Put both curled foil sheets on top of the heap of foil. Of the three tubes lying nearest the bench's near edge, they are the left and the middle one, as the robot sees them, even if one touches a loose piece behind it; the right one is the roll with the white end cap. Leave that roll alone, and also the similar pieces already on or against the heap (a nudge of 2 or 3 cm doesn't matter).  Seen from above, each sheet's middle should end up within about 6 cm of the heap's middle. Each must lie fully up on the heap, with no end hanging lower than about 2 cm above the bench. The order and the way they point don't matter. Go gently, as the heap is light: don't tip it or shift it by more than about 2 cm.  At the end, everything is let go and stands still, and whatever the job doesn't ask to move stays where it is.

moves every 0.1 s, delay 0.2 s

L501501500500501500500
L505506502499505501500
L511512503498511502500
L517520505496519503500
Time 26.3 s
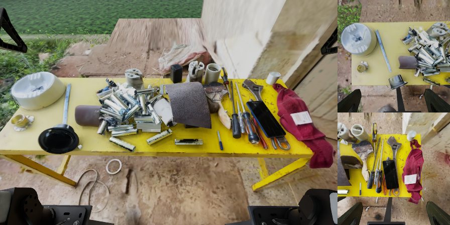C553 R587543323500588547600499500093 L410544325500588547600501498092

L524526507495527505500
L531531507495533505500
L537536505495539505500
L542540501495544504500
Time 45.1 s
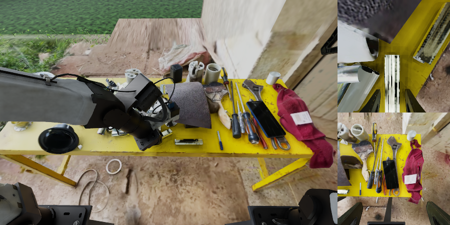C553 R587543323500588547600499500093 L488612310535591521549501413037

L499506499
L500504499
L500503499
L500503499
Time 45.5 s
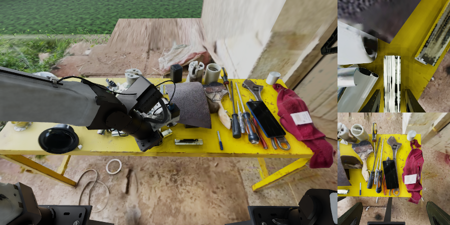C553 R587543323500588547600499500093 L488614310535591521549501413037

L500503499
L500503499
L500503499
L500503500
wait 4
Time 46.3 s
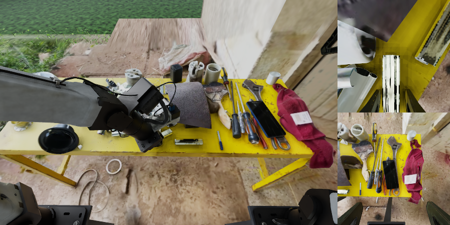C553 R587543323500588547600499500093 L488615310534592520549501413037

L500499501500500500474
L500499501500500500474
L500499501500500500487
L500499501500500500495
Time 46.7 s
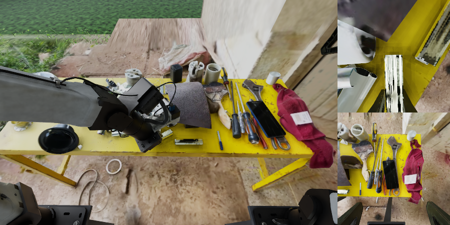C553 R587543323500588547600499500093 L488615310534592520549501413020

L500499501500500500495
L500499501500500500495
L492479500500507500505
L484458500501514500500
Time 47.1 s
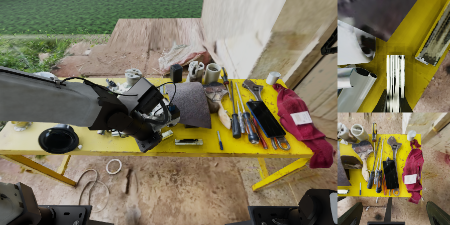C553 R587543323500588547600499500093 L488615310534592520549501413016

L481439505503521499500
L487427515506525494500
L491435524507528492500
L489451527506530492500
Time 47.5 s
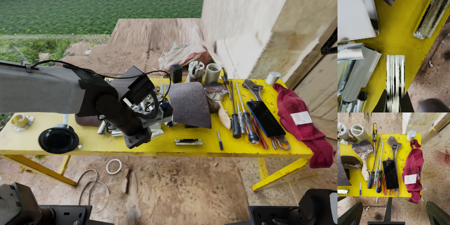C553 R587543323500588547600499500093 L479606309529595512541499409016

L488468531505531494500
L489480534505532495500
L495490525504526495500
L495491525504526495500
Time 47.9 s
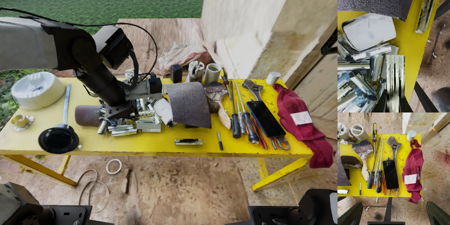C553 R587543323500588547600499500093 L472592319533594507519501402016

L492490529503526495500
L494491529503522495500
L492492531504522495500
L491491532503524496500
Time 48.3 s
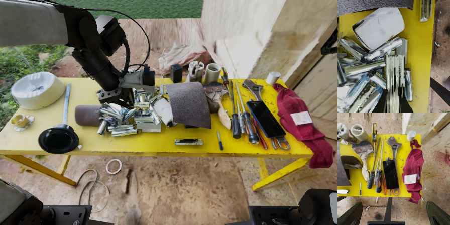C553 R587543323500588547600499500093 L467591330534594500496501400016

L493492529504521495500
L491493532504521495500
L489493532503523495500
L492493531504520495500
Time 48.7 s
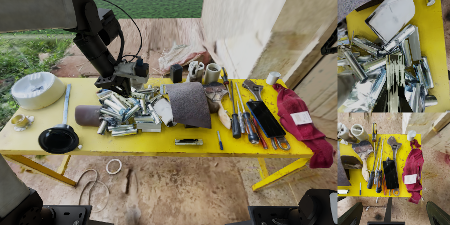C553 R587543323500588547600499500093 L463591339533594494479501402016

L490496531504521495500
L491496527503522496500
L493497525504519496500
L494506518504516496500
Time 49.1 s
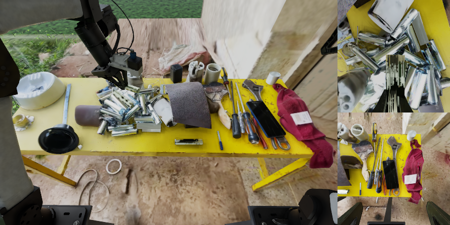C553 R587543323500588547600499500093 L459590350532594487459501409016

L496510512503513497500
L497511508502511498500
L496510507501509498500
L497505505501506498500
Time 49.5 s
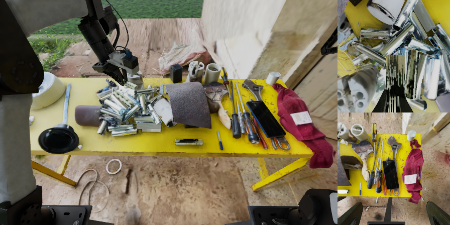C553 R587543323500588547600499500093 L457593354531594485448504415016

L498504503501503498500
L498504502
L499507500
L499508499
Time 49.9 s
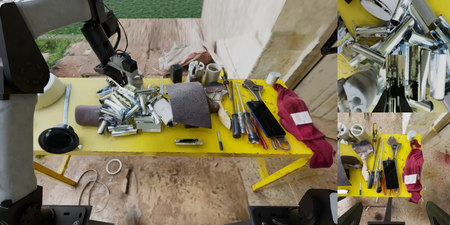C553 R587543323500588547600499500093 L457596355530594484444504417016

L498508498
L498507499
L499505499
L499504498
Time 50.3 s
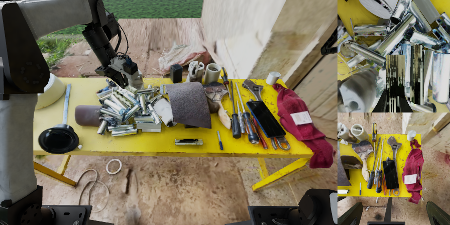C553 R587543323500588547600499500093 L457598356530594484443504418016

L498502498
L499502498
hold
hold
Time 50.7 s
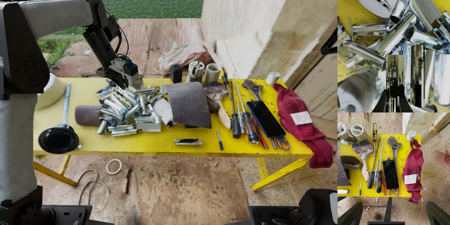C553 R587543323500588547600499500093 L457599355530594484443504418016

hold
hold
hold
hold
L501498500
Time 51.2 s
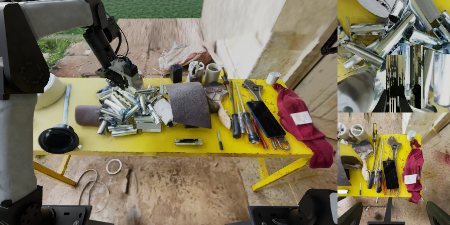C553 R587543323500588547600499500093 L456599355530594483443504418016

L501498500
L502498500
L501498500500500499516
L502498500500500499516
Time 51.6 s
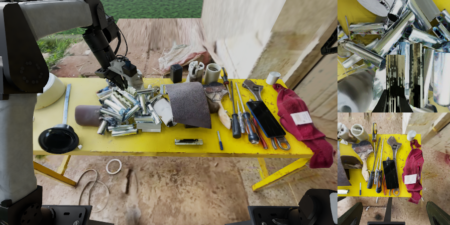C553 R587543323500588547600499500093 L456599355531594483443504418016

L502498500500500499509
L502498500
L502498500
L502498500
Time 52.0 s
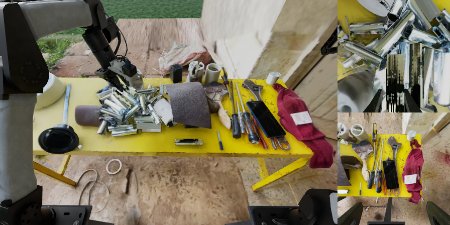C553 R587543323500588547600499500093 L456599355531594483443504418031

L501475500506500496500
L501451501511500494500
L491434492516500493519
L482423485519500492519
L485443485514500494510
L493469492508501496500
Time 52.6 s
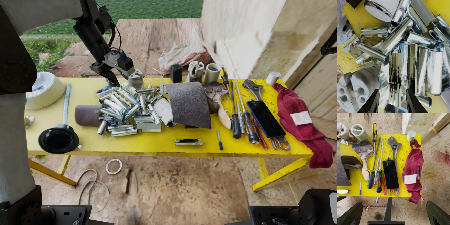C553 R587543323500588547600499500093 L455589354535593491444513418044

L500494495
L501502496
L502501497
L502500497
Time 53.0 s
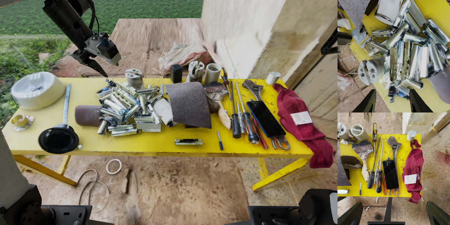C553 R587543323500588547600499500093 L451577352539592501445524420049

L502500497
L502500497
L502500497
L502500498
L501499498
L501499498
L501499498
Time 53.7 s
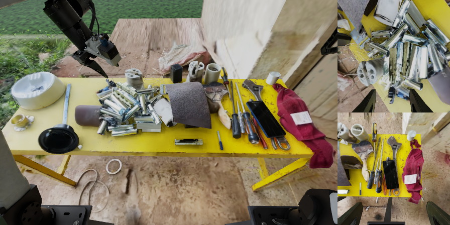C553 R587543323500588547600499500093 L451578352539592500444524420049

L501499498
L501499498
L502499499
L501499499
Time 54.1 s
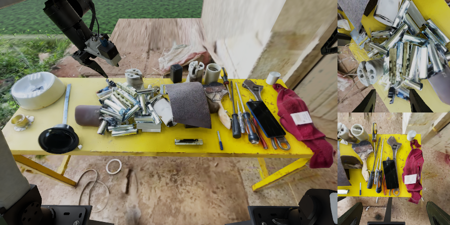C553 R587543323500588547600499500093 L451578352539592500444524420049

hold
hold
hold
hold
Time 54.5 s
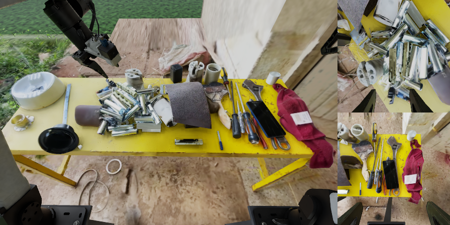C553 R587543323500588547600499500093 L451578352539592500444524420049

hold
hold
hold
hold
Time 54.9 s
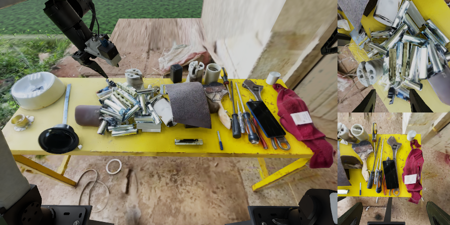C553 R587543323500588547600499500093 L451578352539592500444524420049

done
